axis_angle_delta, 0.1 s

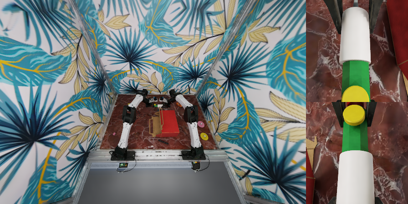R 478 -60 92, -2 70 -71, 100 -2 -5, 35. L 478 39 97, -1 -71 -71, -100 1 1, 26. Camera -105 62 890, 63 -2 -78, -1 -100 2

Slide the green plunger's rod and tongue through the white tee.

right position: 0.0 0.0 0.0; rotation: 0.11 -0.99 0.01 0.2; gripper: 5.8
left position: -0.2 0.0 0.0; rotation: -0.18 0.96 -0.21 0.6; gripper: 0.0
